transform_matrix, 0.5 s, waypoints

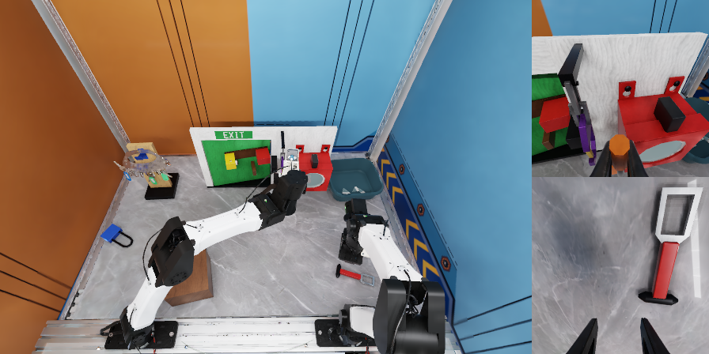R 220 -333 70, 13 -7 -99, -95 29 -14, 39. L 437 -154 263, 96 -20 -21, -20 -98 1, 14. Camera -123 -69 888, 64 0 -77, -1 -100 -1
right matrix: -0.299 -0.946 0.126 0.220 -0.954 0.292 -0.072 -0.333 0.032 -0.141 -0.989 0.070; gripper: 0.039
left matrix: 0.207 -0.197 0.958 0.437 -0.028 -0.980 -0.195 -0.154 0.978 0.014 -0.209 0.263; gripper: 0.014

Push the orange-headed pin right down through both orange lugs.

right matrix: -0.310 -0.951 -0.014 0.180 -0.949 0.311 -0.056 -0.329 0.058 -0.004 -0.998 0.061; gripper: 0.040
left matrix: 0.206 -0.194 0.959 0.463 -0.040 -0.981 -0.190 -0.155 0.978 0.001 -0.210 0.249; gripper: 0.000
